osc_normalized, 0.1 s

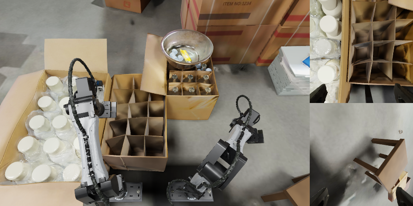R 217 -477 444, 1 -63 -78, -18 -77 61, 93. L 281 225 635, 47 3 -88, 3 -100 -2, 93. Camera -108 3 1286, 55 0 -84, 0 -100 0

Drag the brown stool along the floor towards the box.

[-0.024, -0.066, -0.048, -0.039, 0.031, -0.023, -1.00, 0.000, 0.000, 0.000, 0.000, 0.000, 0.000, -1.00]
